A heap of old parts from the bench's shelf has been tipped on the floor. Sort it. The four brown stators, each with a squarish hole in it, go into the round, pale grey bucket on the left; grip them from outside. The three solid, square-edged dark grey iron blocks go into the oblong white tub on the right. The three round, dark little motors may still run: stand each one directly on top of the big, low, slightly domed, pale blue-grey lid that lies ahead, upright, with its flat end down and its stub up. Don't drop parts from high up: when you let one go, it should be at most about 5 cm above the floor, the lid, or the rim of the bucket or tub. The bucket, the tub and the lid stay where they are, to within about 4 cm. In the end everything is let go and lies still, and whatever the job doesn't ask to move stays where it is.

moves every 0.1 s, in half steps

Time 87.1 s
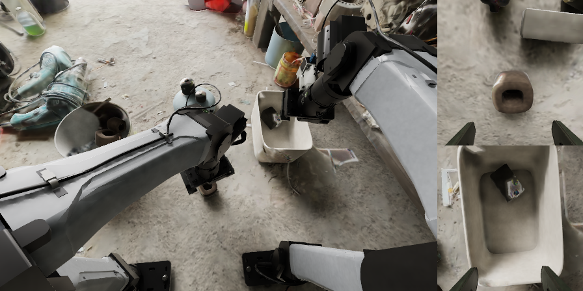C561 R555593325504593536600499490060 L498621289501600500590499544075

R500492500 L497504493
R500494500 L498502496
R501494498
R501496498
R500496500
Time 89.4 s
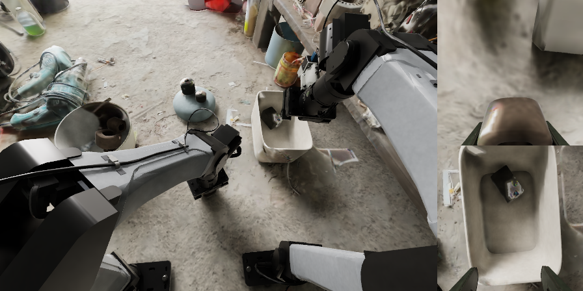C561 R555592325504593537600499491060 L498636289501600499589499545054

L500506500499500502460
L500506500
L500492500
L498480499
L501454503
L502428504
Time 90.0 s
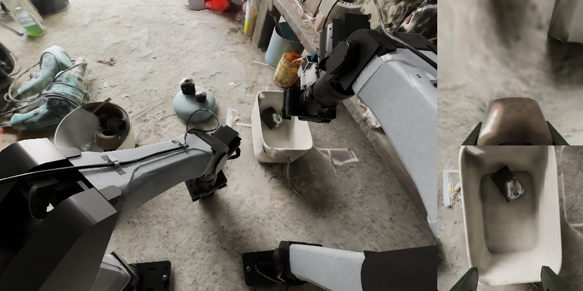C561 R555592325504593537600499491060 L495636285497600494589506545054

L512410518509500494490
L530396539519500486490
L531408540522500485490
L526428534519500486490
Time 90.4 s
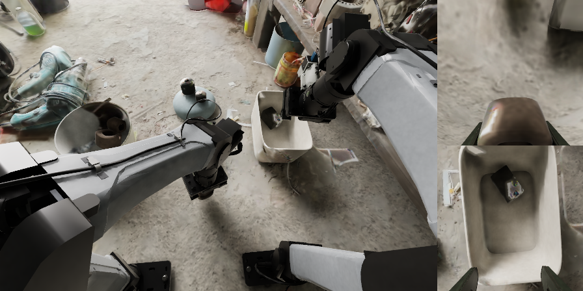C561 R555592325504593537600499491060 L495629286496600493589507544054

L520446528518500488490
L517450525515500488490
L517452525515500488490
L517452525515500488490
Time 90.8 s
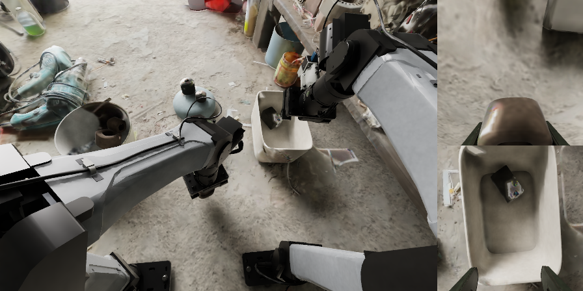C561 R555592325504593537600499491060 L496627286497600494589505544054

L516456523514500490490
L511470517509500494490
L504488508
hold
